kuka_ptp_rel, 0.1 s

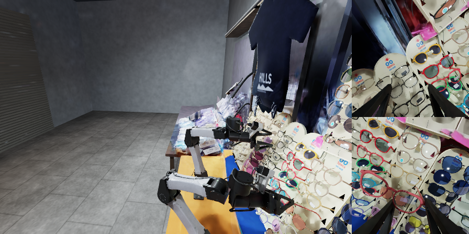R joints -26 44 58 -19 -37 -28, 286 -251 395, 98 20 -7, 21 -89 41, 60. L joints -39 68 84 -11 -24 31, 336 51 494, 96 -25 6, -19 -85 -49, 73. Camera -38 -795 860, -12 95 -30, 99 12 0

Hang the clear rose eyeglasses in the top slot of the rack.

R: GRIP(54.5)
L: PTP_REL {A1 -0.03, A2 -0.01, A3 0.02, A4 -0.16, A5 -0.02, A6 0.02}
L: GRIP(72.1)
